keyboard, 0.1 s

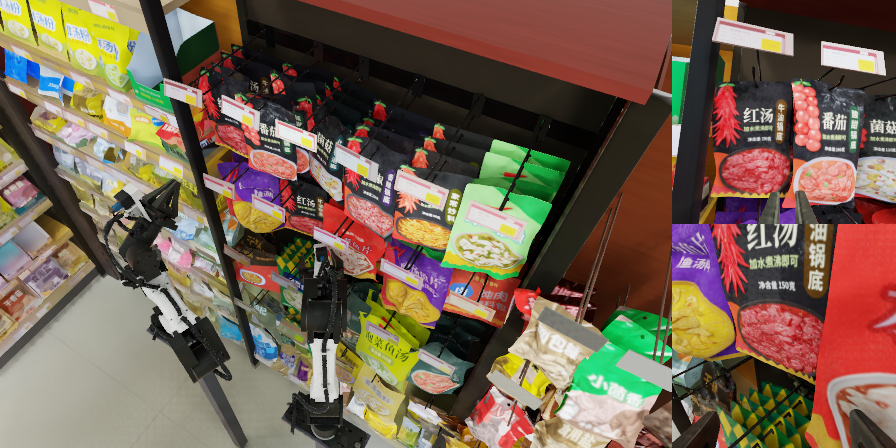R -54 1122 802, -19 5 98, 98 2 19, 78. L -373 807 774, 52 -51 69, 77 -8 -63, 10. Camera 2273, 0 77 63, 100 0 0

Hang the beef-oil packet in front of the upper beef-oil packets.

R> d2 f1 w4 q2
